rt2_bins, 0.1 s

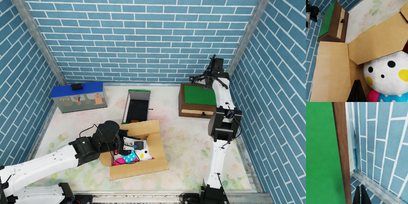R 613 -392 177, 68 -6 -73, 73 -7 68, 0. L 219 1 189, 42 -73 -55, -80 -1 -60, 0. Camera -132 -48 875, 64 -2 -77, -1 -100 2

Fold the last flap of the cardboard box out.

0 128 128 128 128 128 128 255 128 128 128 128 128 128 255
